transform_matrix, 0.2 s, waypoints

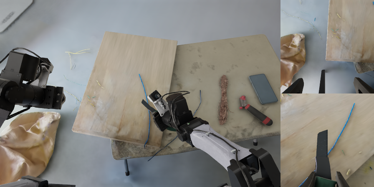R 324 -96 81, 49 47 -73, 69 -72 0, 31. L 285 261 266, 38 -5 -93, -6 -100 3, 78. Camera -5 -47 904, 45 2 -89, 5 -100 0
right matrix: 0.528 0.691 0.494 0.324 0.504 -0.723 0.472 -0.096 0.683 0.000 -0.730 0.081; gripper: 0.031
left matrix: 0.925 -0.063 0.375 0.285 -0.046 -0.998 -0.053 0.261 0.378 0.031 -0.925 0.266; gripper: 0.078

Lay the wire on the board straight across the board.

right matrix: 0.511 0.677 0.530 0.316 0.553 -0.731 0.401 -0.122 0.659 0.088 -0.747 0.105; gripper: 0.000
left matrix: 0.920 0.012 0.392 0.301 0.020 -1.000 -0.018 0.242 0.392 0.024 -0.920 0.251; gripper: 0.071
